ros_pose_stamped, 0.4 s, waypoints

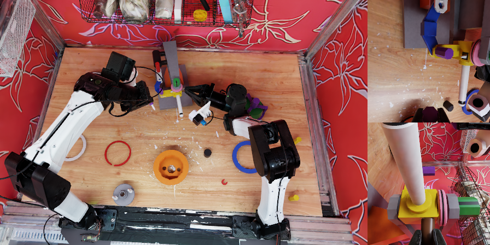R 456 -28 147, 32 95 0, 2 -1 100, 14. L 382 104 193, 30 -40 -87, 22 -85 47, 13. Camera 24 -38 890, 38 2 -93, 5 -100 -1
right_pose: {position: {x: 0.4555, y: -0.0283, z: 0.1467}, orientation: {x: 0.121, y: 0.697, z: 0.699, w: 0.109}}
right_gripper: {position: 0.0136}
left_pose: {position: {x: 0.3822, y: 0.1042, z: 0.1928}, orientation: {x: 0.955, y: 0.146, z: 0.120, w: 0.230}}
left_gripper: {position: 0.0129}

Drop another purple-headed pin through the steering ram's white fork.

right_pose: {position: {x: 0.4557, y: -0.0284, z: 0.1467}, orientation: {x: 0.121, y: 0.697, z: 0.699, w: 0.109}}
right_gripper: {position: 0.0106}
left_pose: {position: {x: 0.4303, y: 0.0990, z: 0.2383}, orientation: {x: 0.925, y: -0.019, z: 0.296, w: 0.238}}
left_gripper: {position: 0.0000}
